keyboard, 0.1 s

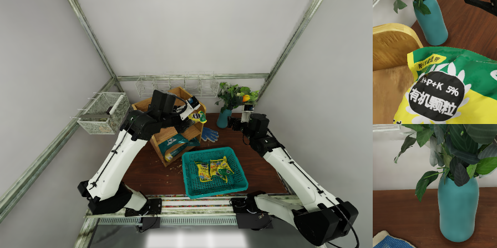R 296 479 449, -6 34 94, 100 9 4, 89. L 13 371 346, 62 56 55, 51 25 -82, 46. Camera 789, -1 76 65, 100 1 0

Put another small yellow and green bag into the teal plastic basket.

L> d9 f8 s10 k2 e2 l1 x44
